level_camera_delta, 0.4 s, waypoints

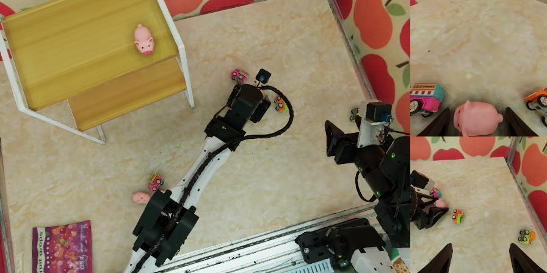R 318 586 139, -10 57 82, 99 -1 13, 70. L 150 753 275, 44 60 67, 84 0 -55, 65. Camera 769, 0 98 19, 100 0 0

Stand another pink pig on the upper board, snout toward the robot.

R500500500500500500501 L499498501501500499495
